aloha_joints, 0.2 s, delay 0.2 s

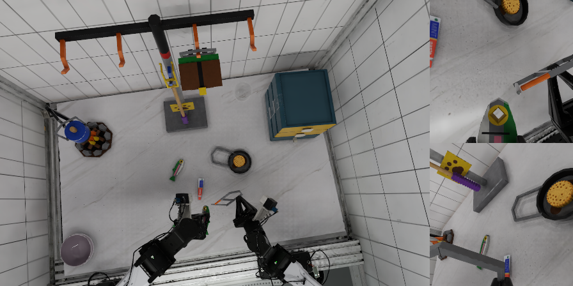R joints 42 50 13 15 25 65, 266 -162 140, 90 25 -35, -13 -63 -77, 4. L joints -54 85 66 -30 3 -58, 229 -32 183, 33 -56 -76, -6 -82 57, 27. Camera 283 -74 1164, 19 -3 -98, -14 -99 0
[-0.946, 1.489, 1.148, -0.530, 0.055, -1.020, 0.29, 0.735, 0.881, 0.219, 0.263, 0.439, 1.141, 0.04]

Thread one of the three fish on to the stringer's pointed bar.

[-0.950, 1.466, 1.148, -0.473, 0.071, -1.016, 0.18, 0.735, 0.881, 0.219, 0.263, 0.439, 1.141, 0.00]
